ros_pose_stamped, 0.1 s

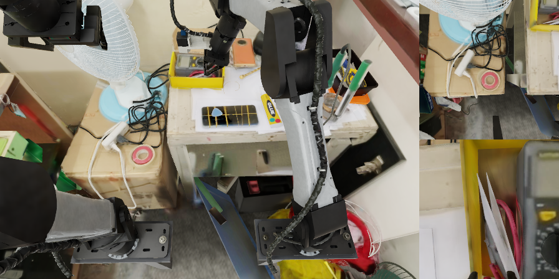R 467 9 69, 6 36 -93, 100 -5 4, 22. L 279 241 293, 45 1 -89, 0 -100 -1, 93. Camera -86 8 550, 53 0 -85, -1 -100 -1
right_pose: {position: {x: 0.4673, y: 0.0094, z: 0.0690}, orientation: {x: -0.711, y: -0.678, z: -0.148, w: 0.114}}
right_gripper: {position: 0.0223}
left_pose: {position: {x: 0.2788, y: 0.2407, z: 0.2935}, orientation: {x: -0.973, y: 0.001, z: -0.233, w: 0.003}}
left_gripper: {position: 0.0932}

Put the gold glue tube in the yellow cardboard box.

right_pose: {position: {x: 0.4464, y: -0.0374, z: 0.1242}, orientation: {x: -0.811, y: -0.552, z: -0.190, w: 0.052}}
right_gripper: {position: 0.0234}
